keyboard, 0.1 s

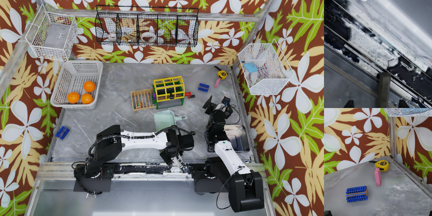R 319 779 483, 36 13 92, 92 13 -38, 92. L 72 922 211, 10 98 -16, -81 -1 -59, 42. Camera 981, 2 87 49, 100 -2 0

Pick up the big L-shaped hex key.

L> x1
